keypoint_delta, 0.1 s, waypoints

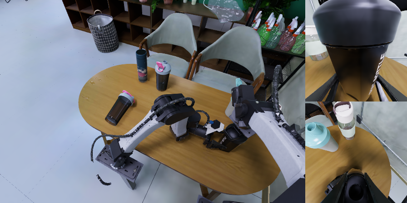R 394 540 305, 58 79 23, 39 -2 -92, 39. L 346 660 300, 91 0 -41, -41 3 -91, 76. Camera 714, 0 78 63, 100 0 0

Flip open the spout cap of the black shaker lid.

R475471491503499497500499505 L498506500512502526489509476
